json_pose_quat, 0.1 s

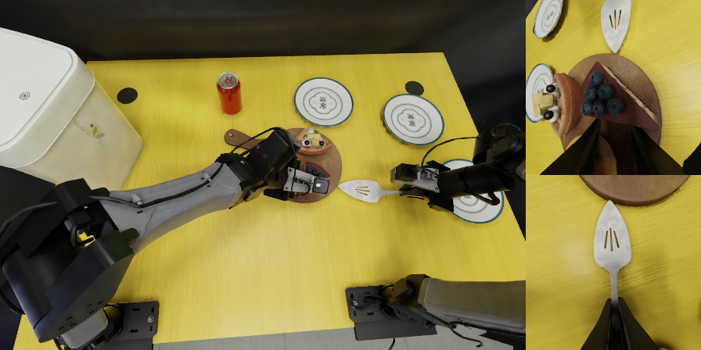R 242 -384 52, 11 36 -93, 97 -25 2, 11. L 297 -120 38, 20 -60 -77, -89 22 -40, 40. Camera 94 -5 612, 35 -5 -93, -6 -100 3
{"right": {"position": [0.242, -0.384, 0.052], "rotation": [0.109, -0.776, -0.601, -0.158], "gripper": 0.011}, "left": {"position": [0.297, -0.120, 0.038], "rotation": [0.094, 0.533, -0.776, 0.323], "gripper": 0.040}}

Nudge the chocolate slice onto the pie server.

{"right": {"position": [0.244, -0.385, 0.053], "rotation": [0.104, -0.776, -0.601, -0.162], "gripper": 0.000}, "left": {"position": [0.293, -0.140, 0.043], "rotation": [0.102, 0.527, -0.775, 0.335]}}
